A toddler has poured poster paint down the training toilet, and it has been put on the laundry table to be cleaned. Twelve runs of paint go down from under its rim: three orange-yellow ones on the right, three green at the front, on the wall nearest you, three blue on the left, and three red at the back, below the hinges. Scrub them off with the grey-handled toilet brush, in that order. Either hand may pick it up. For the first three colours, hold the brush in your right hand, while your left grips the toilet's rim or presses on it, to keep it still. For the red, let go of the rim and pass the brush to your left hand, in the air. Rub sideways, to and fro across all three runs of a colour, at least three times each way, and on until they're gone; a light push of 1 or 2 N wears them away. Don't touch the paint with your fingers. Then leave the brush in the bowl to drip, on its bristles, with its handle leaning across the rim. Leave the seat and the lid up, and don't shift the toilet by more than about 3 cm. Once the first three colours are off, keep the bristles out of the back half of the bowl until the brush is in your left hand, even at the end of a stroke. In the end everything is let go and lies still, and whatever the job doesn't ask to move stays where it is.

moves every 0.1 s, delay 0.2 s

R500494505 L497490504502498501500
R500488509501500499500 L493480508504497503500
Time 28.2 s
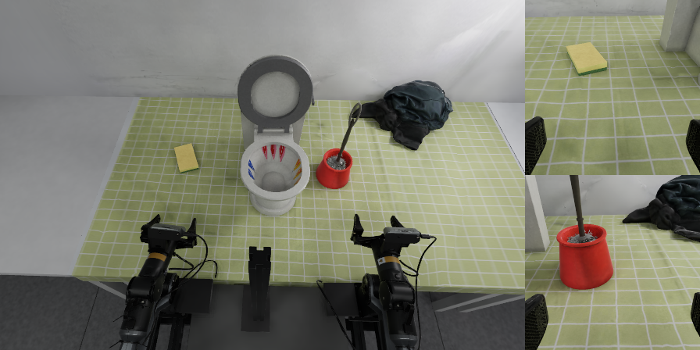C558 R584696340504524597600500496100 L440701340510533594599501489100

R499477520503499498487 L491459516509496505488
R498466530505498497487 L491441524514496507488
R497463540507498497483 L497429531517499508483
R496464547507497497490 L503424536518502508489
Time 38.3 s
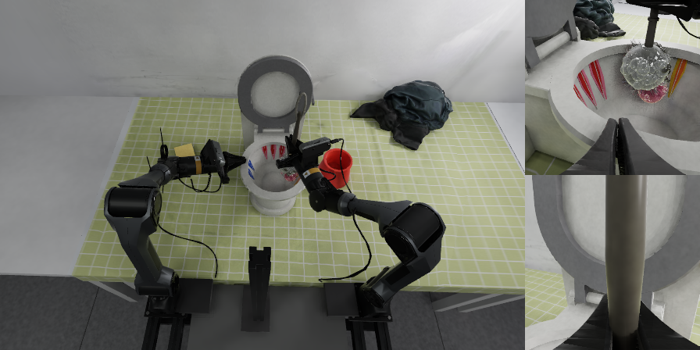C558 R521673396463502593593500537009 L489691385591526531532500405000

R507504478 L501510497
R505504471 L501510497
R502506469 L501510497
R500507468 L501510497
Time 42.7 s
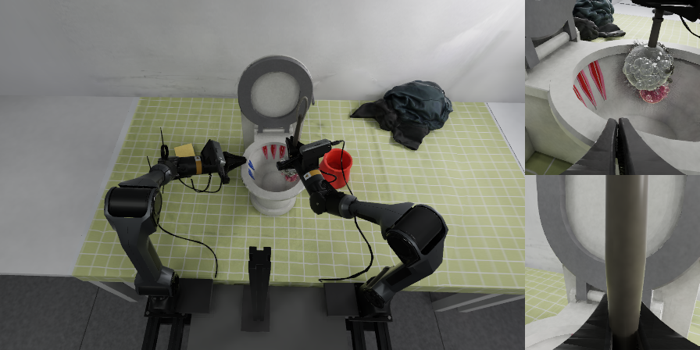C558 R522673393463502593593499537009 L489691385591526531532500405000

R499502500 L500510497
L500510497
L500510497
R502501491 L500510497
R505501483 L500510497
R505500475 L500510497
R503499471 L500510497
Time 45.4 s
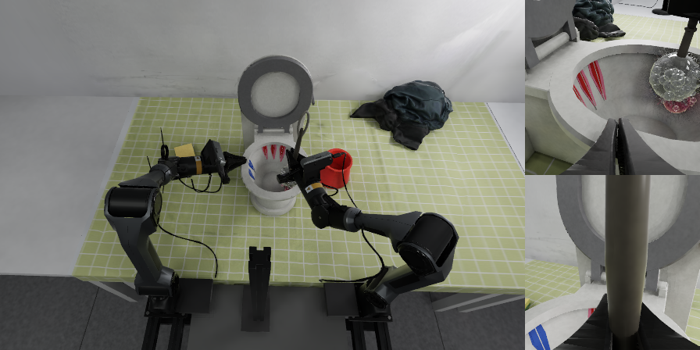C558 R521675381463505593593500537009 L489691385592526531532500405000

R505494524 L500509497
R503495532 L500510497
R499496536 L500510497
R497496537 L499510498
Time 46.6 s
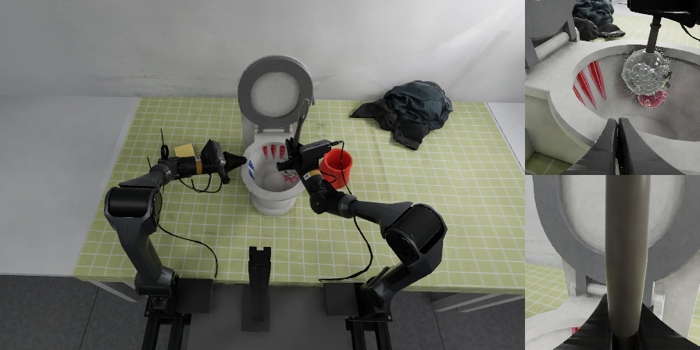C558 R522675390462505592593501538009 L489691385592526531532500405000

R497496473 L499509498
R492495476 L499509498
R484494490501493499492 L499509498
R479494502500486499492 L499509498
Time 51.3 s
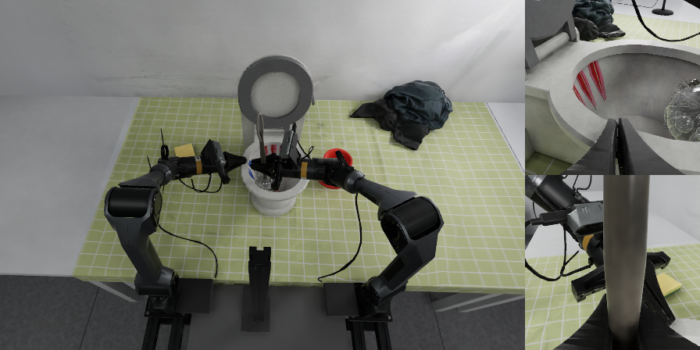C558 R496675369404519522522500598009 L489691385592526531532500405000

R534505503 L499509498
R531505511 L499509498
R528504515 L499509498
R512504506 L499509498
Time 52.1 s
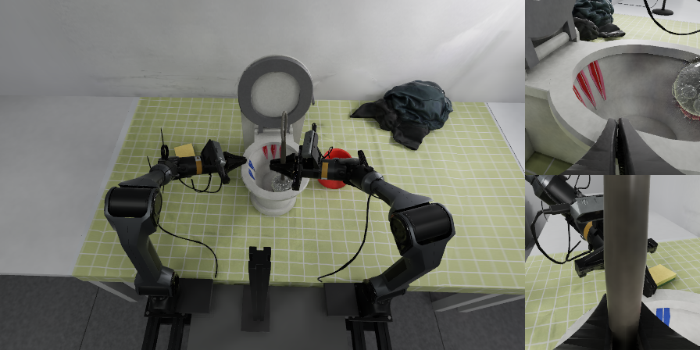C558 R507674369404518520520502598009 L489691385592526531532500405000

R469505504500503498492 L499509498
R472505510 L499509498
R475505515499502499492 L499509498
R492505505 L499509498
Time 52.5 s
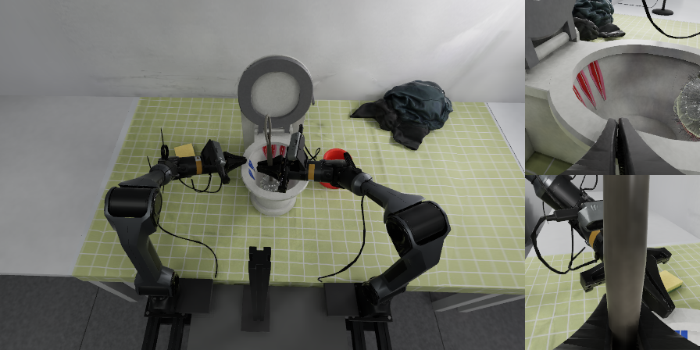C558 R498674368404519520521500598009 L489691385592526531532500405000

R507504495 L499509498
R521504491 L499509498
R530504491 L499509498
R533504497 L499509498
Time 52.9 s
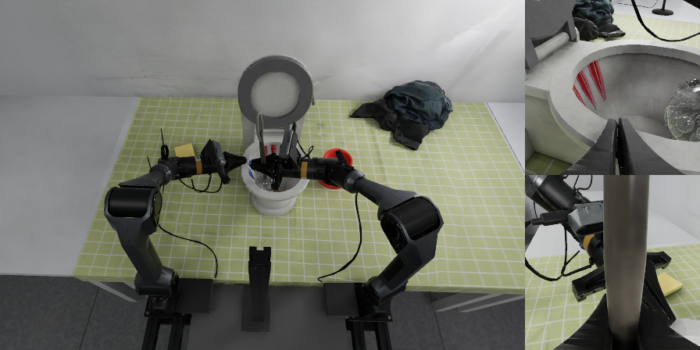C558 R496675369404519521522500598009 L489691385592526531532500405000

R535504503 L499509498
R531504510 L499509498
R528505515 L499509498
R509504506501502498492 L499509498
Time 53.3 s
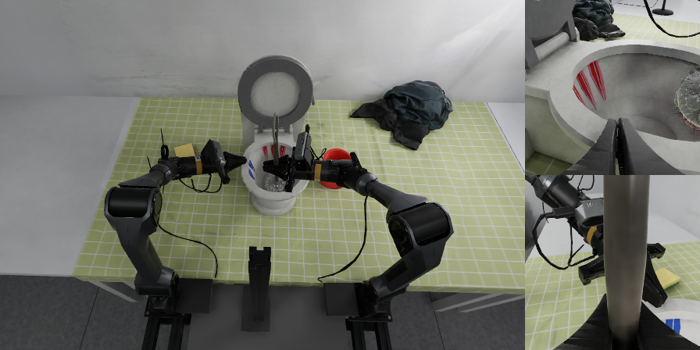C558 R505674369404518520521502598009 L489691385592526531532500405000

R492503496501502498492 L499509498
R490504495501502498492 L499509498
R495503498501503498492 L499509498
R501504501501503498492 L499509498
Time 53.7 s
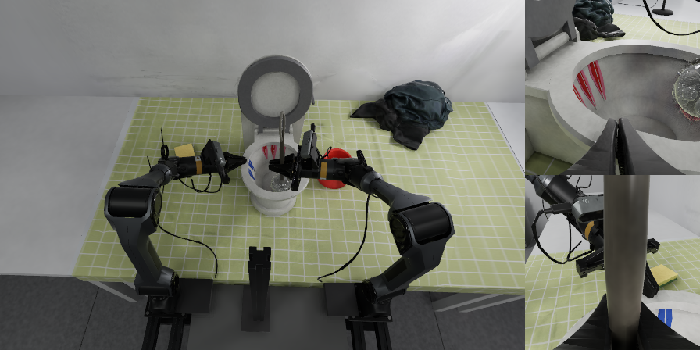C558 R506674369404518519520502598009 L489691385592526531532500405000

R502505502500503498492 L499509498
R502505502500503498492 L499509498
R502505502500502498492 L499509498
R502505502 L499509498
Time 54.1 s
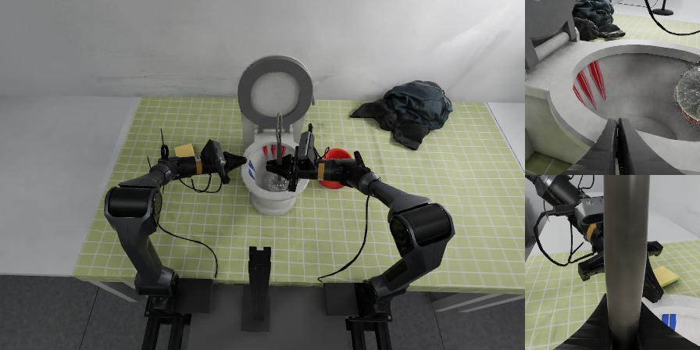C558 R505674368404518520521501598009 L489691385592526531532500405000

R502504501 L499509498
R502504501 L499509498
R502503500 L499509498
R501502500 L499509498
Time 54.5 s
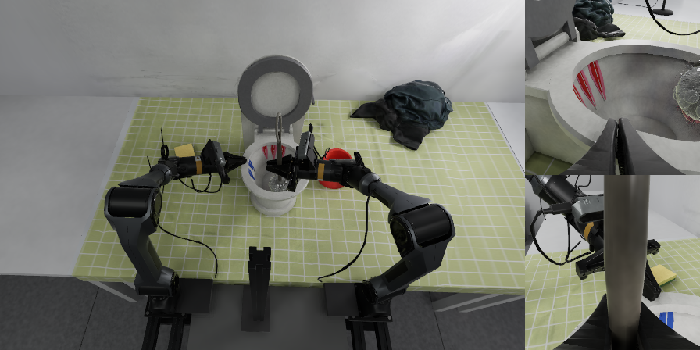C558 R505675369404519521522501598009 L489691385592526531532500405000

L499509498
L499509498
R492501497 L499509498
R483501495 L499509498
R473501498 L499509498
R466499500 L499509498
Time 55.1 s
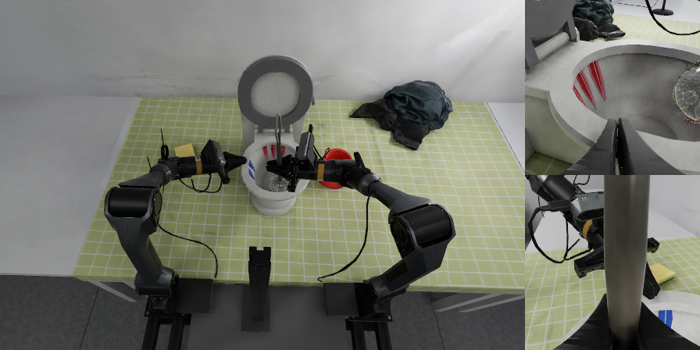C558 R504676369405521522523500597009 L489691385592526531532500405000

R467497507 L499509498
R470495512 L499509498
R488494503499500503492 L499509498
R503492493500500503492 L499509498
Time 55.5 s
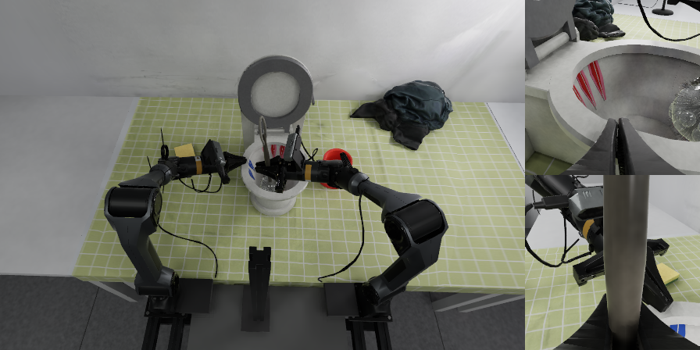C558 R496677370405523522522500597009 L489691385592526531532500405000

R517492490500500503492 L499509498
R525492490500499503492 L499509498
R528493495499498503492 L499509498
R529494500500498503492 L499509498
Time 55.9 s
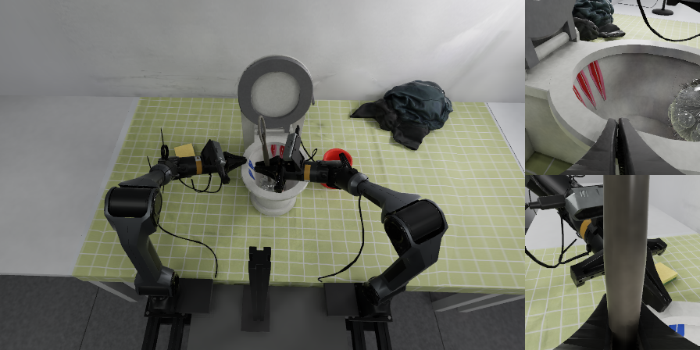C558 R498677369405522524524500597009 L489691385592526531532500405000

R525496506500497502492 L499509498
R522496511 L499509498
R507497503 L499509498
R494499494 L499509498
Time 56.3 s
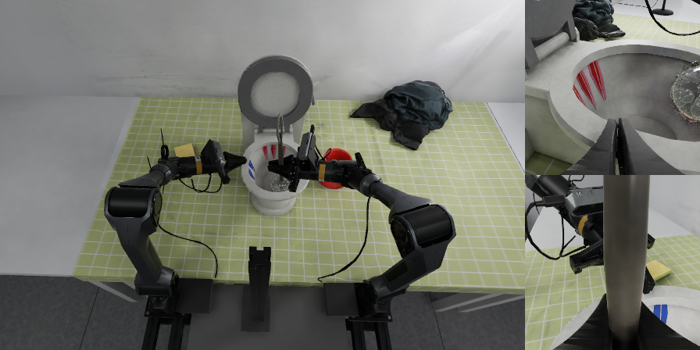C558 R507676370405520523523501597009 L489691385592526531532500405000

R480499490 L499509498
R471499489 L499509498
R466498495 L499509498
R464496501 L499509498
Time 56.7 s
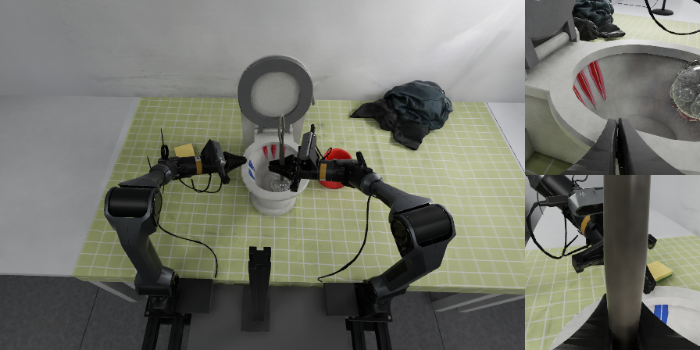C558 R506676369405521522522500597009 L489691385592526531532500405000

R467496507 L499509498
R471495512 L499509498
R488494503499500503492 L499509498
R503492493499500503492 L499509498
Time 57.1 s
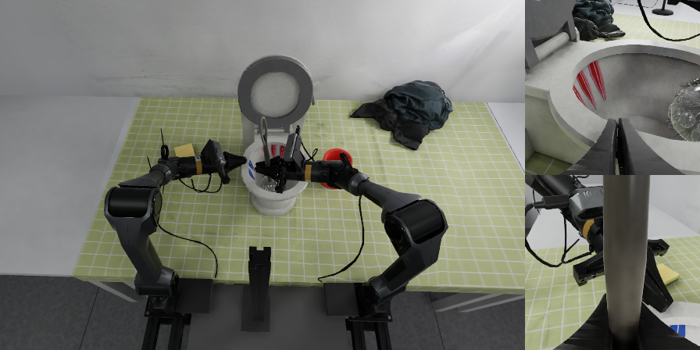C558 R496677370405522522522499597009 L489691385592526531532500405000

R516492490499500503492 L499509498
R524492489499499503492 L499509498
R528493495499498503492 L499509498
R529494500500497503492 L499509498
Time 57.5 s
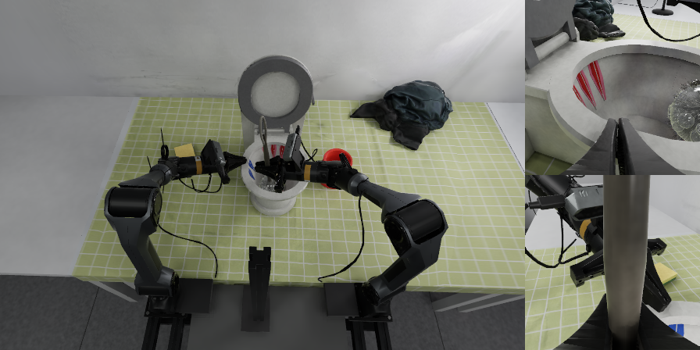C558 R498677369405522524524500597009 L489691385592526531532500405000

R526496507500497502492 L499509498
R522496512 L499509498
R507496503 L499509498
R494498494 L499509498
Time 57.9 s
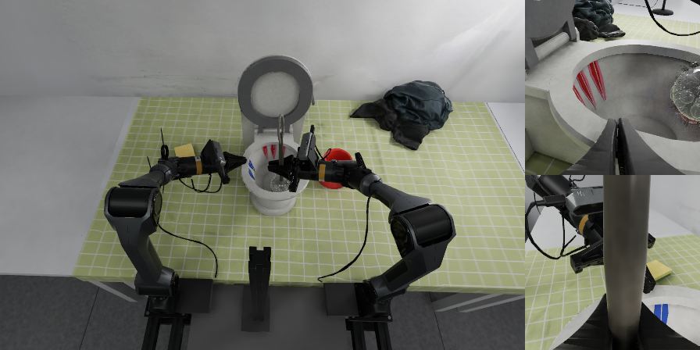C558 R507676370405520523523501597009 L489691385592526531532500405000

R480498490 L499509498
R471498489 L499509498
R466497495 L499509498
R464496500 L499509498
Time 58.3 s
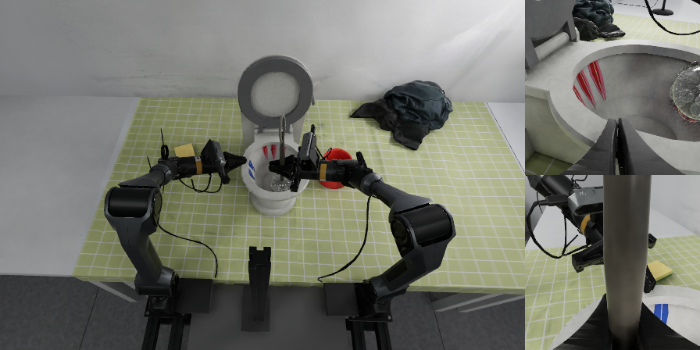C558 R506676369405521522522500597009 L489691385592526531532500405000

R467495507 L499509498
R470495512 L499509498
R486493519500508504492 L499509498
R500491523501517505492 L499509498
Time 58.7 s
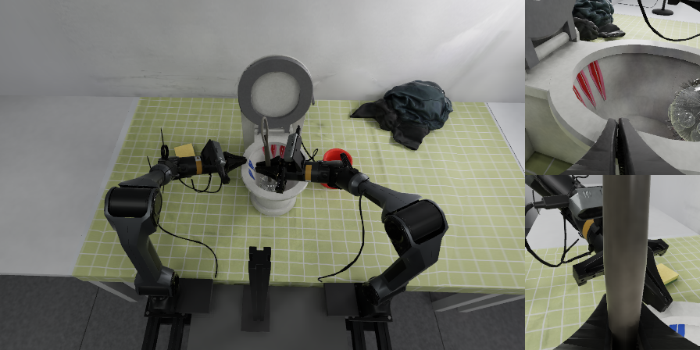C558 R497677369405522522523499597009 L489691385592526531532500405000

R508490522503525506492 L499509498
R512490520505530505492 L499509498
R512489515507529505492 L499509498
R511488512506527504492 L499509498
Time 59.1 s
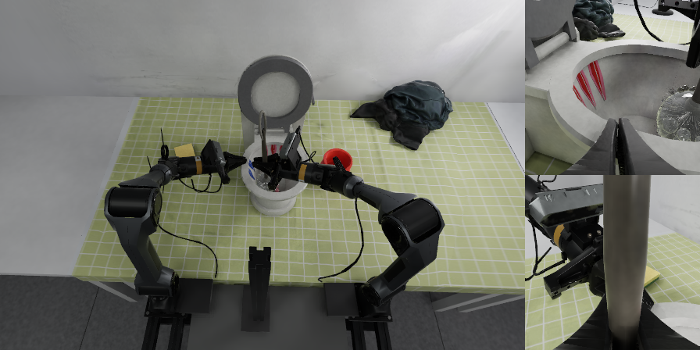C558 R496678375410520539540502592009 L489691385592526531532500405000

R510488510506525504492 L499509498
R509488508506524504492 L499509498
R509488507506524504492 L499509498
R510488506506525504492 L499509498
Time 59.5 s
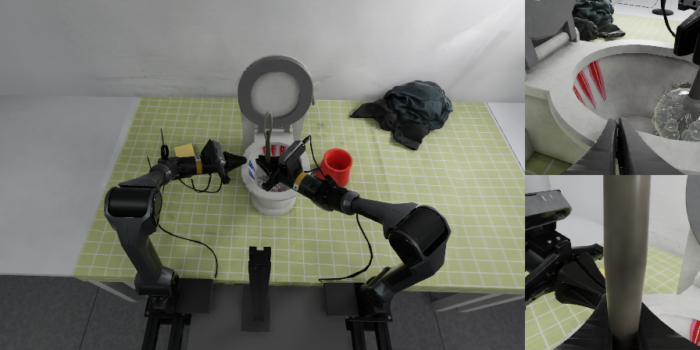C558 R499678377424516563564499577009 L489691385592526531532500405000

R512486506507528505492 L499509498
R514485506508531505492 L499509498
R511489502507530504492 L499509498
R506489498506528503492 L499509498
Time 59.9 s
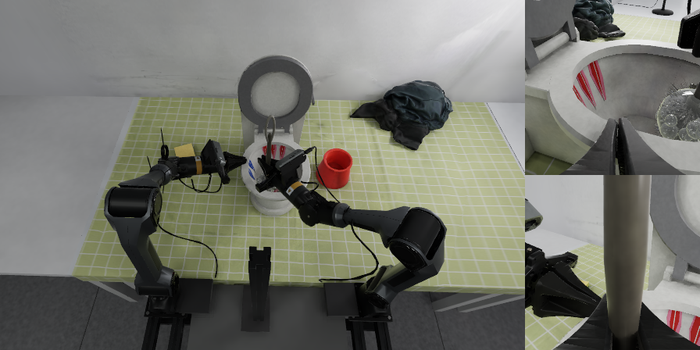C558 R501677377443511581582499558009 L489691385592526531532500405000

R500487494506522503492 L499509498
R497487492505518502492 L499509498
R497489495504511502492 L499509498
R496491497503505502492 L499509498
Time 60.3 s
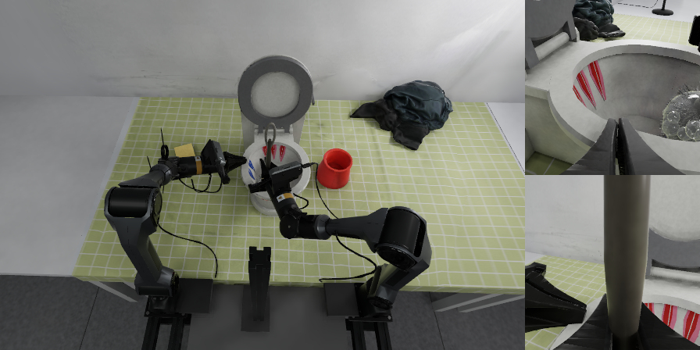C558 R502676375467506594594498534009 L489691385592526531532500405000

R495492499502501502492 L499509498
R494493500 L499509498
R494493500 L499509498
R494493500 L499509498
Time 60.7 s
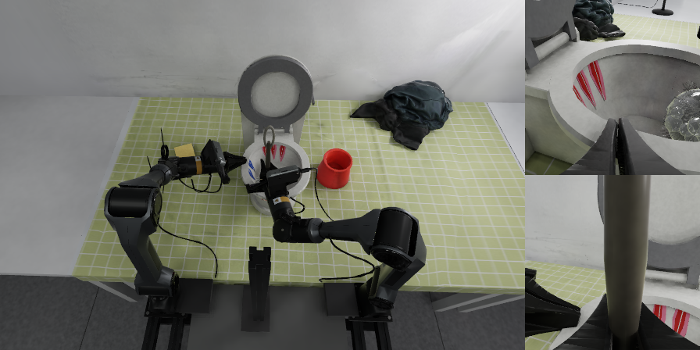C558 R503676374473504596596497527009 L489691385592526531532500405000

R495493499 L499509498
R497496499 L499509498
R498498500 L499509498
R499499500 L499509498
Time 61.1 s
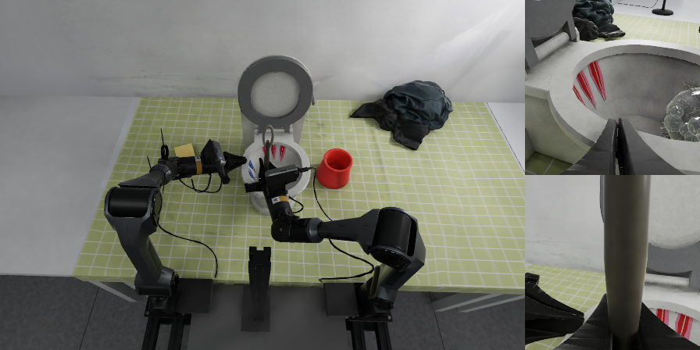C558 R502674374473503596596498527009 L489691385592526531532500405000

L499509498
L499509498
L499509498
R498501515 L499509498
R496502530 L499509498
R489503534 L499509498
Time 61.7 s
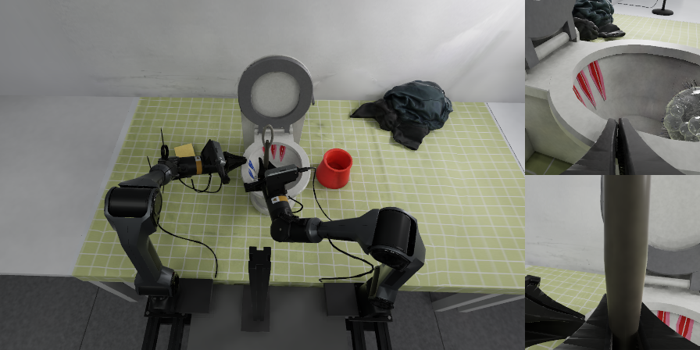C558 R501674374473502596596498527009 L489691385592526531532500405000

R487502532 L499509498
R488501525 L499509498
R490500520 L499509498
R495501520 L499509498
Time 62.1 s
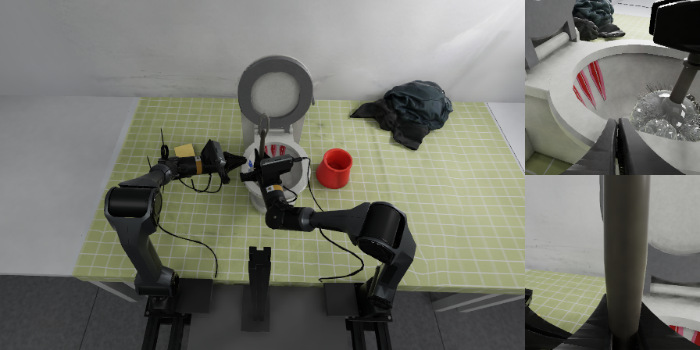C558 R498674384474503596596500526009 L489691385592526531532500405000

R497501521 L499509498
R501502522 L499509498
R505502522 L499509498
R508502520 L499509498
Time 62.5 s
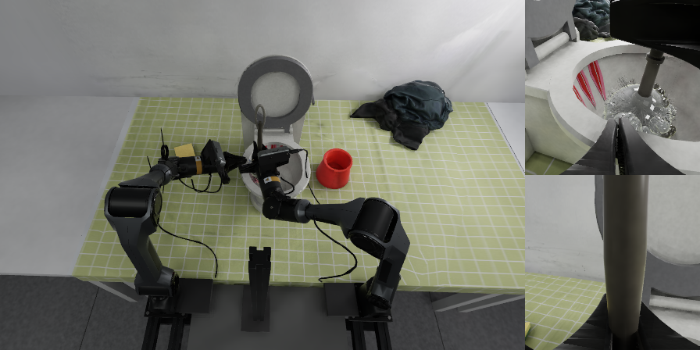C558 R497674390474502597597498526009 L489691385592526531532500405000

R510502518 L499509498
R504501507 L499509498
R497500497 L499509498
R494500485 L499509498
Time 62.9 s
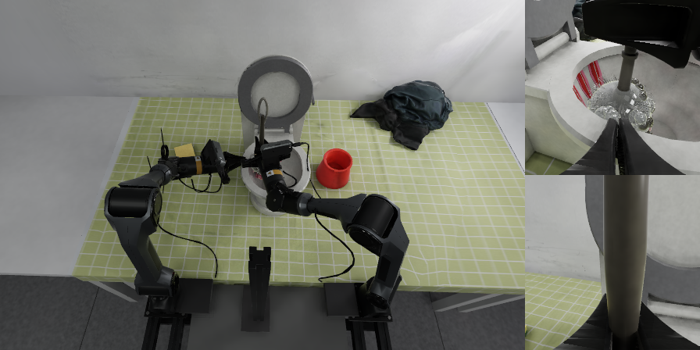C558 R499675395472503596596499528009 L489691385592526531532500405000

R493500477 L499509498
R498500471 L499509498
R501501466 L499509498
R511502470 L499509498
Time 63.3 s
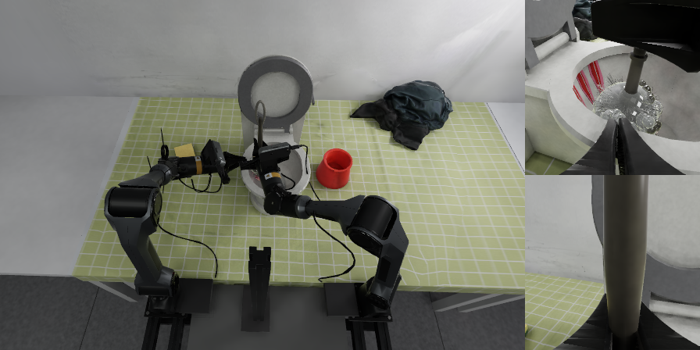C558 R497674390474502596596497526009 L489691385592526531532500405000

R519502477 L499509498
R516502479 L499509498
R512500479 L499509498
R506498478 L499509498
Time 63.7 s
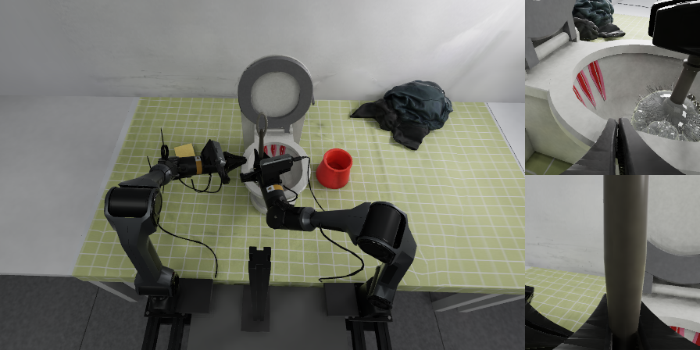C558 R499675381471504596596500529009 L489691385592526531532500405000

R505498479501503499492 L499509498
R502501488 L499509498
R499503496 L499509498
R500504512 L499509498
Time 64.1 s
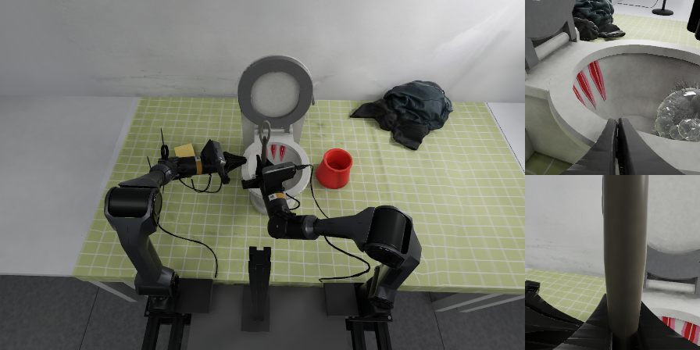C558 R500673376474501597597498526009 L489691385592526531532500405000

R501504525 L499509498
R493504530 L499509498
R487503531 L499509498
R487501527 L499509498
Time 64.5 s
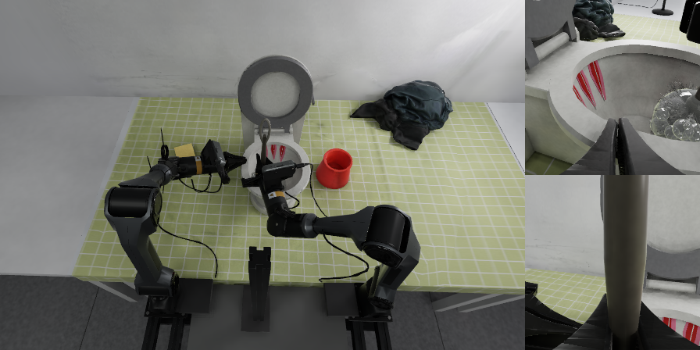C558 R500674379474502596596500526009 L489691385592526531532500405000

R489501525 L499509498
R497501527 L499509498
R502503529 L499509498
R508503526499497500492 L499509498
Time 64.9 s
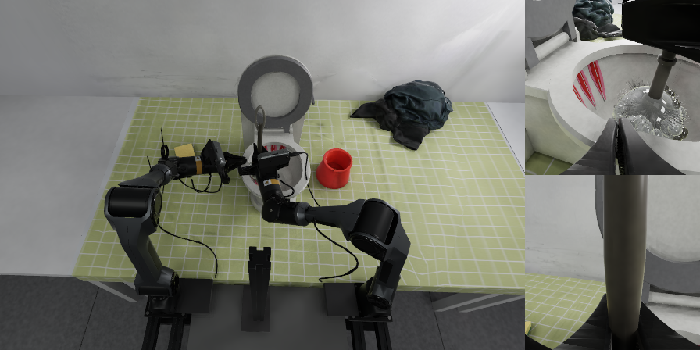C558 R497674389476502597597498524009 L489691385592526531532500405000

R512502522 L499509498
R505501508 L499509498
R498501496 L499509498
R495500485 L499509498
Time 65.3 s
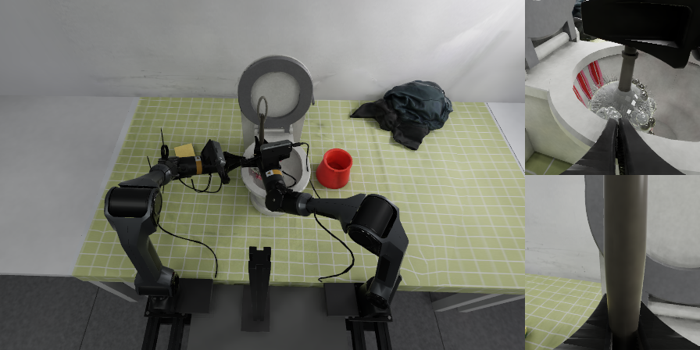C558 R499675395473503596596500527009 L489691385592526531532500405000

R494500476 L499509498
R498501470 L499509498
R502502465 L499509498
R511502471 L499509498
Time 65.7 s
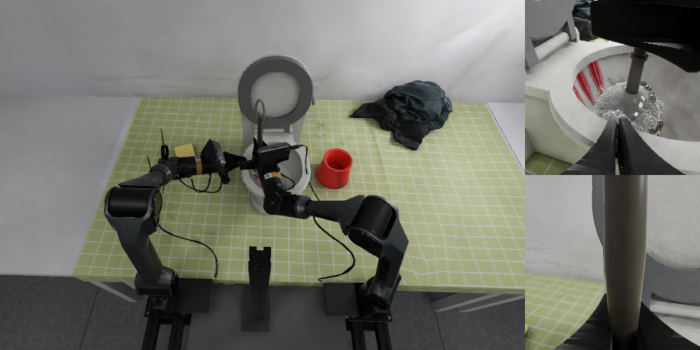C558 R497674391474502596596498526009 L489691385592526531532500405000

R519503477 L499509498
R516502479 L499509498
R512500478 L499509498
R508498478 L499509498
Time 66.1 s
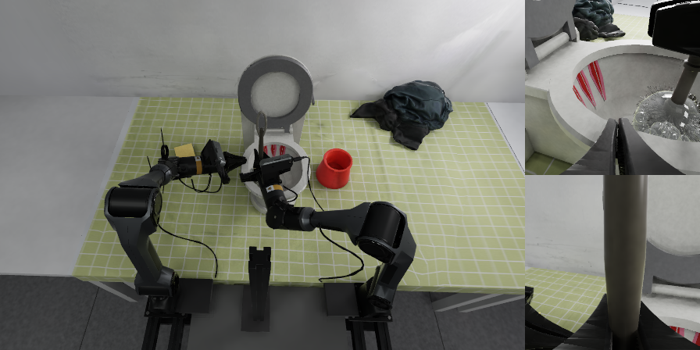C558 R499675381471503596596500529009 L489691385592526531532500405000

R508499479 L499509498
R506501485 L499509498
R504503491 L499509498
R502504495 L499509498
